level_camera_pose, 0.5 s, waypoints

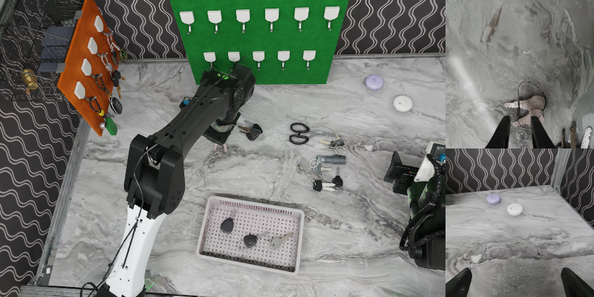R 366 781 343, 22 33 92, 97 4 -25, 90. L -111 822 458, -26 96 11, 46 2 89, 21. Camera 868, -10 89 45, 99 11 0
R591695336522533592597504475090 L472705365474596511546502589021

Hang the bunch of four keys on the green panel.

L471710364471595509548506587020
